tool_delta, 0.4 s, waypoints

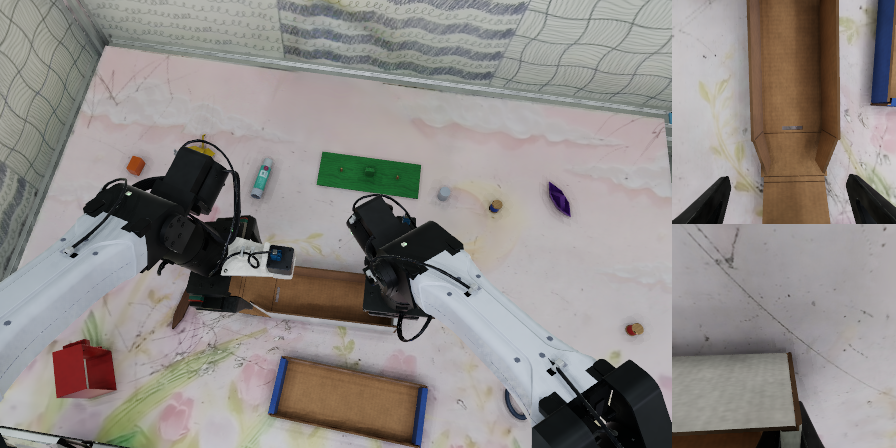R 101 735 145, 5 100 0, 99 -5 -12, 8. L -122 682 177, 41 91 -5, -13 0 -99, 87. Camera 767, 1 94 35, 100 -1 0

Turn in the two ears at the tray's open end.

R500500500500500500493 L492507526500485497501
